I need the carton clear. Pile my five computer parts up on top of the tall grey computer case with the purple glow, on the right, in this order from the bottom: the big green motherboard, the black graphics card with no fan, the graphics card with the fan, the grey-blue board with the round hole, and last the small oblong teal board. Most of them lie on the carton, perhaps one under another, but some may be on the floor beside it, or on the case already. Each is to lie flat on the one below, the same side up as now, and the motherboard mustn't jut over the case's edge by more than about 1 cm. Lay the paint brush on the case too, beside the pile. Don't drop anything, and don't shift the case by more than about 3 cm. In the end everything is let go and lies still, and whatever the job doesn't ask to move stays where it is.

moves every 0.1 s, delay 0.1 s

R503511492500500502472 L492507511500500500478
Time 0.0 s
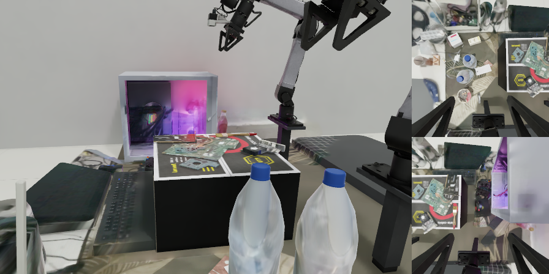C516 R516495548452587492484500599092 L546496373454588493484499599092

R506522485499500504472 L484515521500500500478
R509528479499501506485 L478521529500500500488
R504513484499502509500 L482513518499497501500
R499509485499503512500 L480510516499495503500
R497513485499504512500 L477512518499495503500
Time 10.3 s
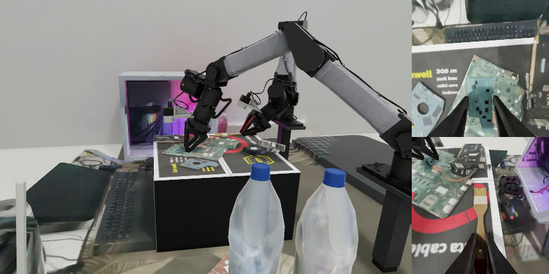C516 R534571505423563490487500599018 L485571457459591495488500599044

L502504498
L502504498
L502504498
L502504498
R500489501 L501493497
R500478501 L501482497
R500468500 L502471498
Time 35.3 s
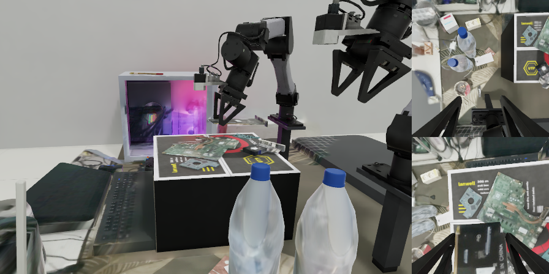C516 R511544442458590490489506599085 L561517374460591495485499599068

R524517480501504501490
R519519484502503501490
R520530485504503500490
R519537485505503500490
R520541483504503501490
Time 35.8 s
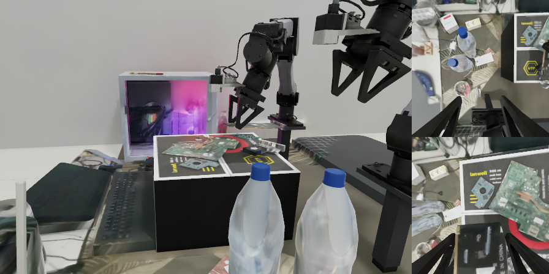C516 R520547434457590488490508599085 L561517374460591495485499599068

R520544483505503501490
R517542484504503501490
R510538487503503501490
R501535494504503501490
R496531497504503502490
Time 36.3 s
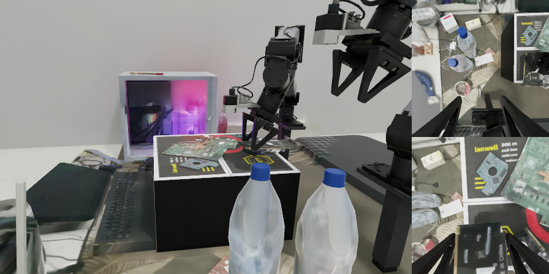C516 R529558429459591492490504599085 L561517374460591495485499599068

R494529498504503502490
R494526499504502502490
R495525500504502501490
R495523501504502501490
R496523501504501501490
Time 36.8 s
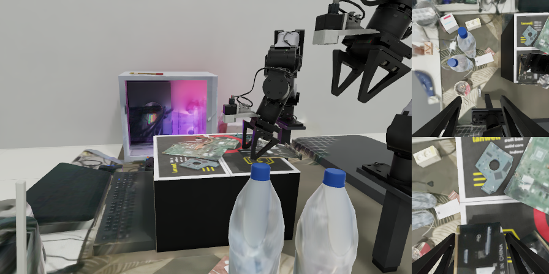C516 R529563428459591494491503600085 L561517374460591495485499599068

R496524502504501501490
R496525502505501501490
R496527502505501501490
R496526503505501501490
R497522503505501501490
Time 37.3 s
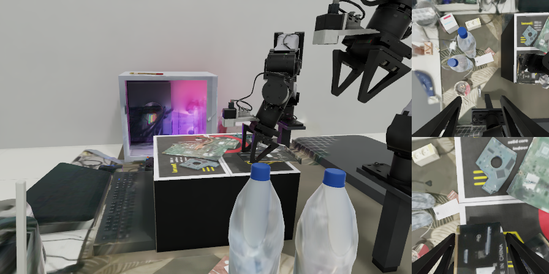C516 R528566428459591495491502600085 L561517374460591495485499599068

R496518503504501502490
R496517503504501502490
R497517503504501502490
R497517503504501501490
R497515503503501501490
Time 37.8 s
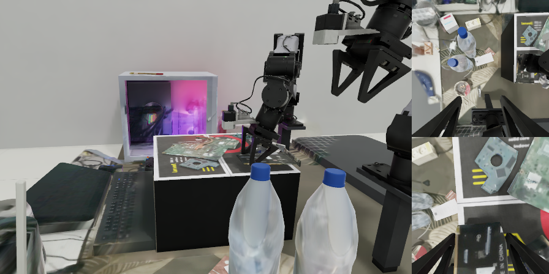C516 R528568428459591496491500600085 L561517374460591495485499599068

R498509502
R498502501
hold
hold
hold
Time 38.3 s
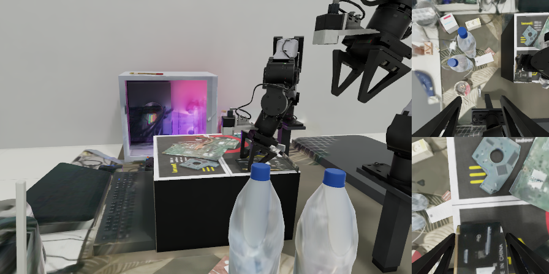C516 R527570428458591498492499600085 L561517374460591495485499599068

hold
R501501502501500500514
R501501502501500500508
R501500502501500500507
R501501501
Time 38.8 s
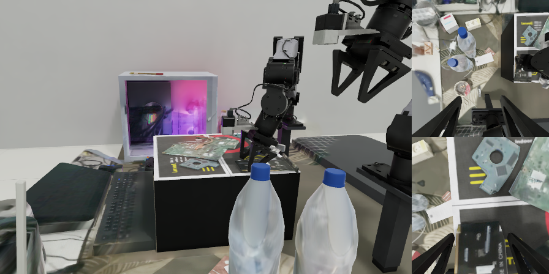C516 R527570428458591498492499600091 L561517374460591495485499599068

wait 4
R501489500498500500500
R501477500496500501500
R500466500494500502500
R501455500492500502500
R496448504494492502500
R491449510497484501500
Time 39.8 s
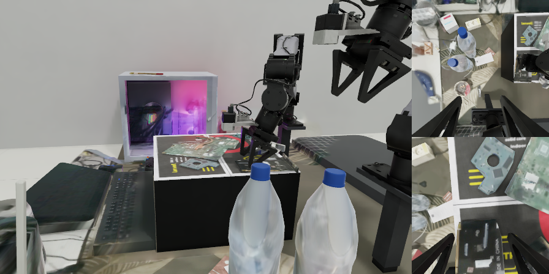C516 R528564429457590495492501600091 L561517374460591495485499599068

R487456517502477500500
R485463518504472498500
R482469520505471497500
R483472520505469497500
R485476520505468497500
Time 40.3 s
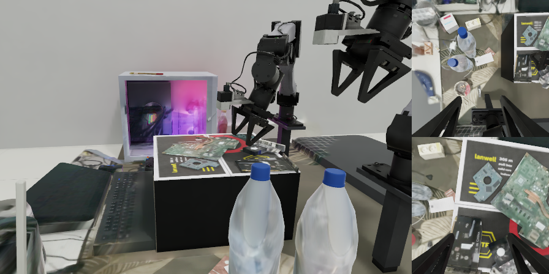C516 R522553437459591492466493594091 L561517374460591495485499599068

R486478519504467497500
R486482520504466497500
R485485521503466497500
R485489520503466497500
R485492519502466497500
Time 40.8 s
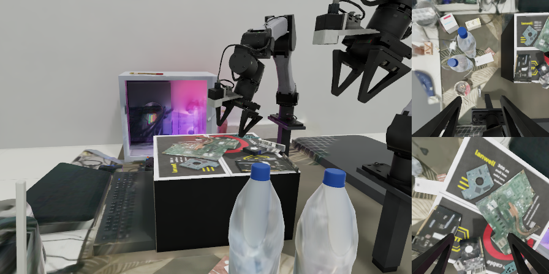C516 R515552448467594491436485575091 L562517374460591495485499599068

R487495515501467498500
R490496512500470498500
R492495508498473498500
R496490501496480499500
R497489500495483499500
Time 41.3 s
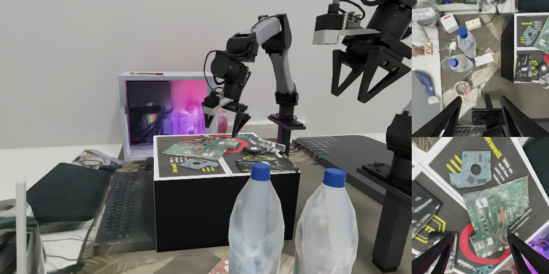C516 R510556456474596491417482553091 L562517374460591495485499599068

R497488499495485499500
R497489500495487499500
R496490502495488499500
R496491502495488499500
R496491502495488499500
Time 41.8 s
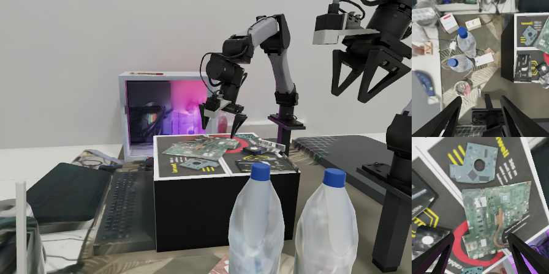C516 R508558458476597490411482542091 L562517374460591495485499599068

R496489500495489499500
R498488498494491499500
R500488497494494499500
R501488496493495499500
R501488496493496499500
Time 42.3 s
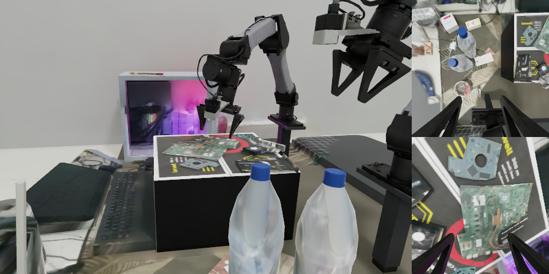C516 R507558459476597490408481536091 L562517374460591495485499599068

R501488496493496499500
R500486495493497499500
R500487496494498499500
R500491496495498499500
R501496497
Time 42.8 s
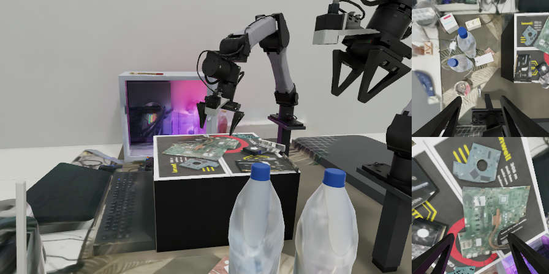C516 R507555459477596484407484534091 L562517374460591495485499599068

hold
R501502500
R500502501
R500502501
R500502501
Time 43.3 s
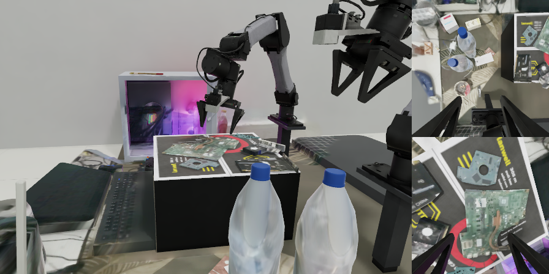C516 R508555458479596483407485533091 L562517374460591495485499599068

R500502501
R500502501
R500501501
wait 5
R499515498
R498530495
R498537495
R498541495
R498537495
R498531496
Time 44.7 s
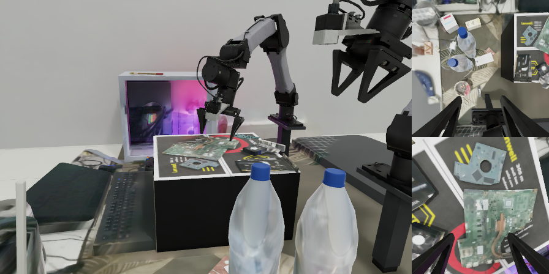C516 R508562458478596482407485533091 L562517374460591495485499599068

R498525496
R499523496
R500522498
R501521499
R495519503503501499500
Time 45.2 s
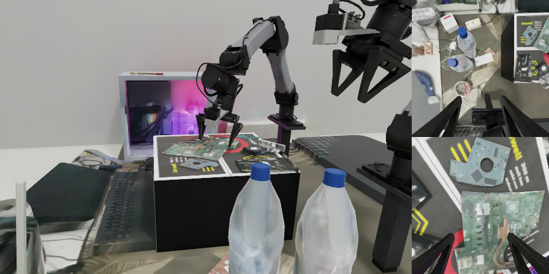C516 R507565457477595481407484534091 L562517374460591495485499599068

R487517507503501499500
R484517518503501499500
R483515526
R485513531
R490509532
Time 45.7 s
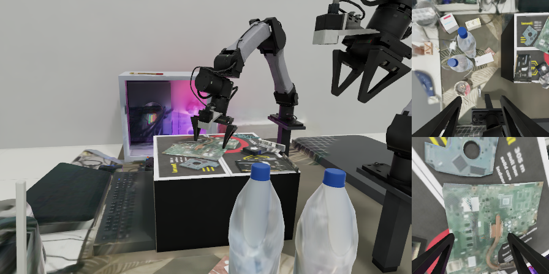C516 R502568463478596482408486537091 L562517374460591495485499599068

R491505534502497500500
R490505539503498500500
R490505540503498500500
R491505540504498500500
R492505538504497500500
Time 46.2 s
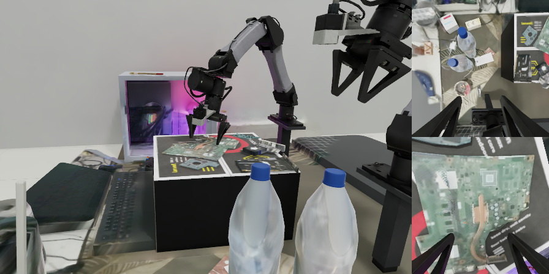C516 R497568476478596480408487537091 L562517374460591495485499599068

R492505539504497500500
R492504539504497500500
R492505540504497500500
R492504540504497500500
R492504539504497500500
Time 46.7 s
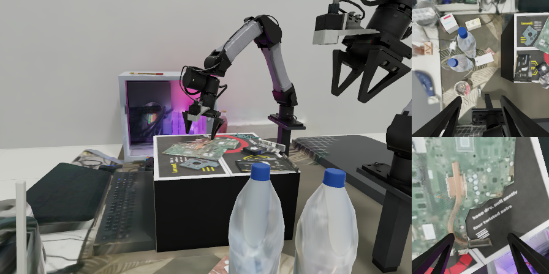C516 R493568490478596480408487537091 L562517374460591495485499599068

R492504539504497500500
R492504539504497500500
R496504528504497500500
R500503516503497500500
R507497496502497501500
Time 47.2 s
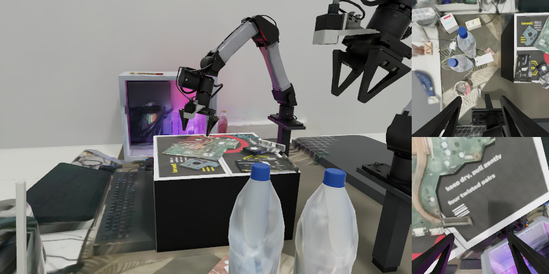C516 R490570503479596482408487537091 L562517374460591495485499599068

R513493485502497501500
R512482485
R508472488
R505466496
R502462499
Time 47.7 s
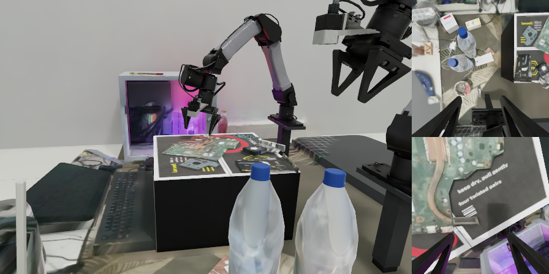C516 R492565500478596482407486533091 L562517374460591495485499599068

R506468501495506496469
R511476504489511492469
R517483506485514488483
R519486506481516485500
R523489505479516483500
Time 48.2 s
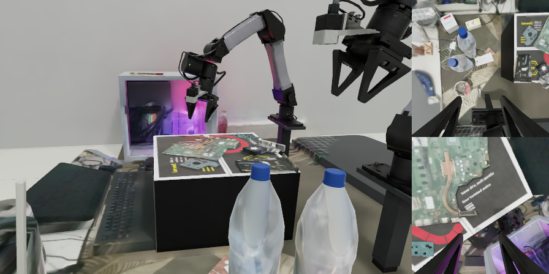C516 R493556502479594474411493544061 L562517374460591495485499599068

R525490502478515483500
R525489500477515483500
R523487498477515483500
R521485497476515484500
R521485497476515484500
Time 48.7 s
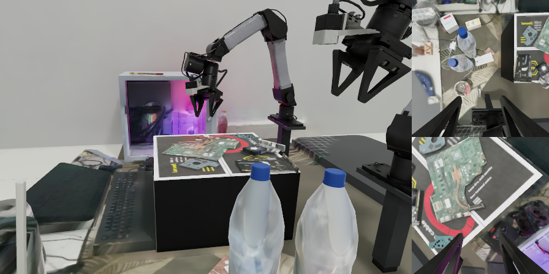C516 R499554506487588455422519560061 L562517374460591495485499599068

R521485498476514484500
R519484497475514484500
R516484497475515485500
R514484496475515486500
R511484495475515487500
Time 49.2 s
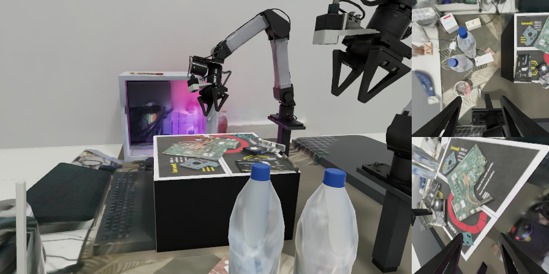C516 R506552509491577437442548566061 L562517374460591495485499599068

R509484496474514488500
R507486496474514488500
R506486497474514488500
R504487497474515489500
R502487498474515489500
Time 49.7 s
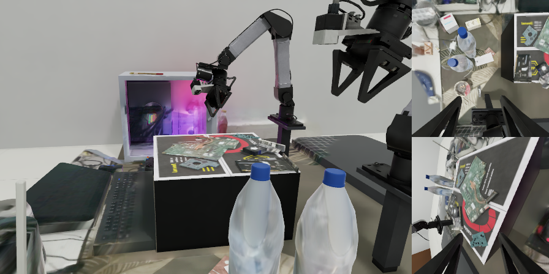C516 R510551511487561422465571561061 L562517374460591495485499599068

R499489498474514490500
R496490499474514490500
R494494499474514490500
R493497500474514490500
R491498501475513491500
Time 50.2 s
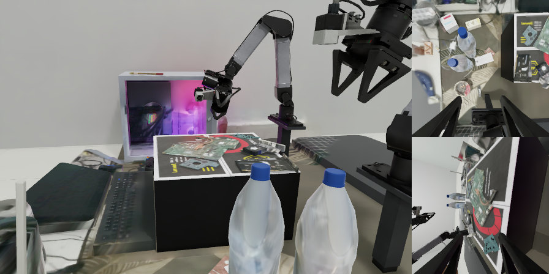C516 R511553513476542413489588545061 L562517374460591495485499599068

R490499501477511492500
R490499501480508494500
R491495499485504497500
R492495499487504498500
R494497500487504497500
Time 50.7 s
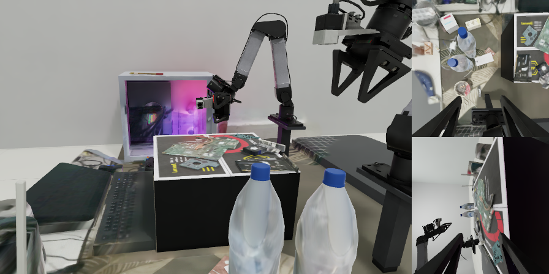C516 R509555514466528410502596529061 L562517374460591495485499599068

R497502501486505495500
R496502502486505495500
R496497501490503498500
R496492500493500501500
R498491499495498502500
